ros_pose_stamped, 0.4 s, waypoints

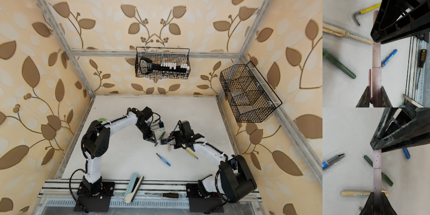R 265 -100 102, 30 63 -72, 86 15 49, 10. L 258 -17 98, -35 -55 -76, -85 -16 50, 17. Camera -122 -59 902, 63 0 -77, 2 -100 1
right_pose: {position: {x: 0.2648, y: -0.1002, z: 0.1017}, orientation: {x: -0.536, y: -0.757, z: -0.369, w: 0.064}}
right_gripper: {position: 0.0104}
left_pose: {position: {x: 0.2577, y: -0.0166, z: 0.0984}, orientation: {x: 0.763, y: -0.548, z: 0.020, w: 0.343}}
left_gripper: {position: 0.0166}

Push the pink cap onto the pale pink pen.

right_pose: {position: {x: 0.2639, y: -0.0976, z: 0.1036}, orientation: {x: -0.531, y: -0.757, z: -0.374, w: 0.069}}
right_gripper: {position: 0.0000}
left_pose: {position: {x: 0.2589, y: -0.0180, z: 0.1003}, orientation: {x: 0.760, y: -0.551, z: 0.022, w: 0.344}}
left_gripper: {position: 0.0421}
